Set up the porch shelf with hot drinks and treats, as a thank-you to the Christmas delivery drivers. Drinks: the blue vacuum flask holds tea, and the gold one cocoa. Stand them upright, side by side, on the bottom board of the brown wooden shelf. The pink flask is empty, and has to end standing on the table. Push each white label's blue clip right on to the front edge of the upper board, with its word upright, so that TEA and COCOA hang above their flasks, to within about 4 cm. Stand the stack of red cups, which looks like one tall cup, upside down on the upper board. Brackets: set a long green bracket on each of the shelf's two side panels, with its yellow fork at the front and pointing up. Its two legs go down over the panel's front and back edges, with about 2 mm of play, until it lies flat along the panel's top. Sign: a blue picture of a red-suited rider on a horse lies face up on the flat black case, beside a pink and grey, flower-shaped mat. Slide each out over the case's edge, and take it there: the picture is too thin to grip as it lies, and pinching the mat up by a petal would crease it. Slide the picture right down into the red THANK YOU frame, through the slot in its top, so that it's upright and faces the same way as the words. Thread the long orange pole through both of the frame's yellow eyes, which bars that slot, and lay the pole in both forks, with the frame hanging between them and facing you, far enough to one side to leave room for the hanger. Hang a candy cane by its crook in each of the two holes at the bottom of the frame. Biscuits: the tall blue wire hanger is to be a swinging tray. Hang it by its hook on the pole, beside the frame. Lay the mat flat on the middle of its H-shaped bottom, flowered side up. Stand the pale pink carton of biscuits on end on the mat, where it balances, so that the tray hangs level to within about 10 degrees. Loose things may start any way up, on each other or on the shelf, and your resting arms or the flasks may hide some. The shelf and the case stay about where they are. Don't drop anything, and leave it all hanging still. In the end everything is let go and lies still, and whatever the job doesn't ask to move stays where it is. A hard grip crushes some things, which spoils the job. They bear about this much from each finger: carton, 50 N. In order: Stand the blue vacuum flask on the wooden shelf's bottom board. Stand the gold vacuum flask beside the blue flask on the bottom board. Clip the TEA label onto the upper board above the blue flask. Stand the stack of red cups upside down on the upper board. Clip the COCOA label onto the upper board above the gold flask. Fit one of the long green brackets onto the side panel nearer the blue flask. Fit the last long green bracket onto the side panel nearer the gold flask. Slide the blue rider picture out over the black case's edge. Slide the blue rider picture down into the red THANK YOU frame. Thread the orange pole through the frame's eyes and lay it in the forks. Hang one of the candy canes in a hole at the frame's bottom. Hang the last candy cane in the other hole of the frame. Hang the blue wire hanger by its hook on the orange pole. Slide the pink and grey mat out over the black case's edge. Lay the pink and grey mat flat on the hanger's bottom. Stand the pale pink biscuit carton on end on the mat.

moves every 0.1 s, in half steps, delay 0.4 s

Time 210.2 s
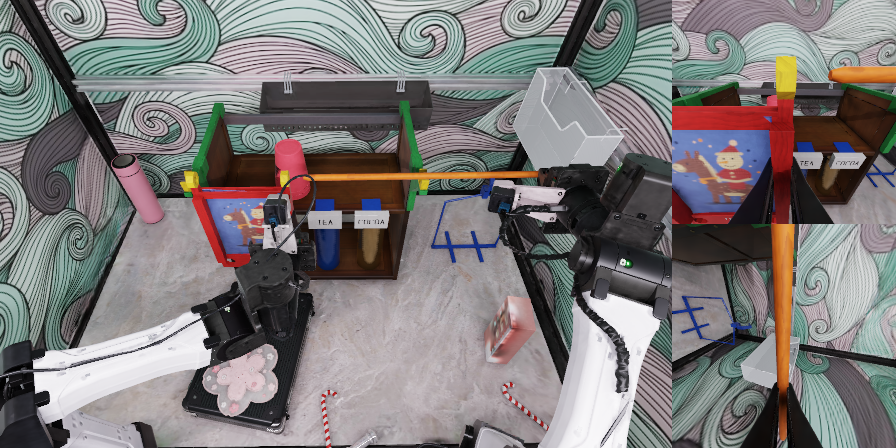C549 R582605369500529596499404529009 L478626366501501600600499499017

R501504498
R501504498
R501504498
R500504500 L504498501
L510498503
R500504500 L520496507
R501504498 L529490509
R501504498 L526482509
R500504500 L520478507
L510480501
L507484498
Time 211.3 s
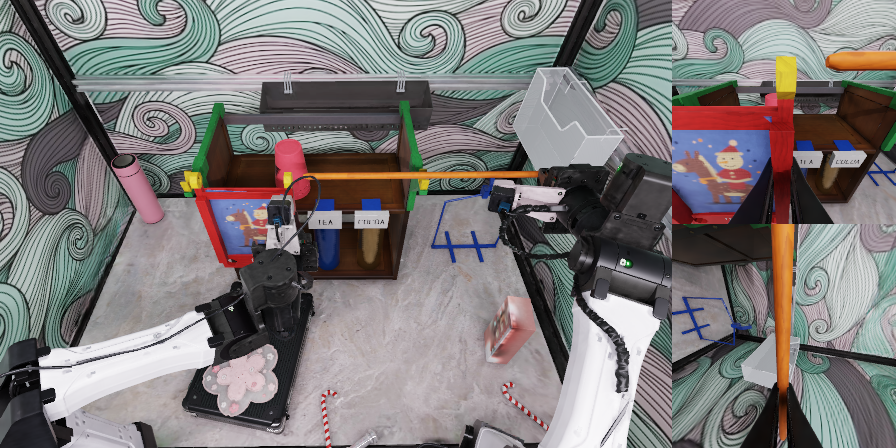C549 R582605369500529596500404529009 L479627367501502600600501499017

L504488498
L504488498
L504488498
L504488498
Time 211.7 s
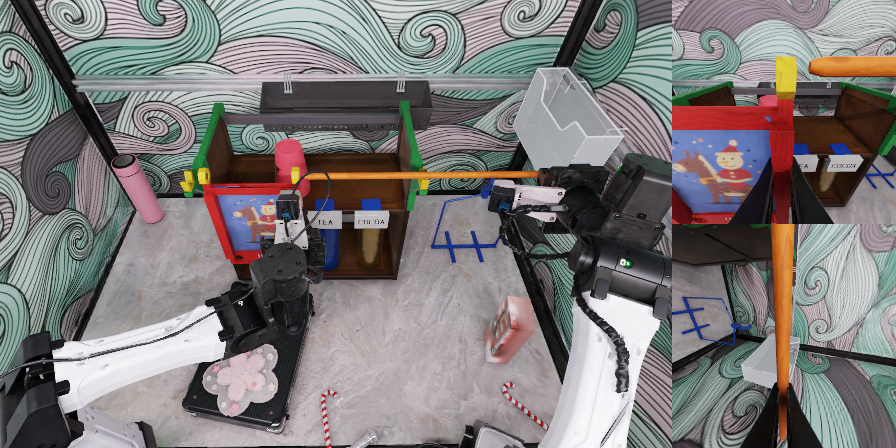C549 R582605369500529596500404529009 L482626368500501600600500500017

L503488497
L503494497
hold
hold
hold
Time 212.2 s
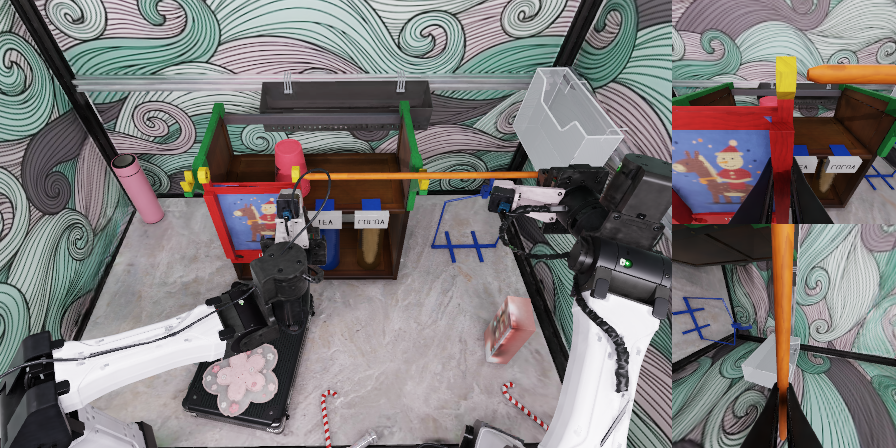C549 R582606369500529596500404529009 L482625368500501600600499500017

hold
hold
L503500500
hold
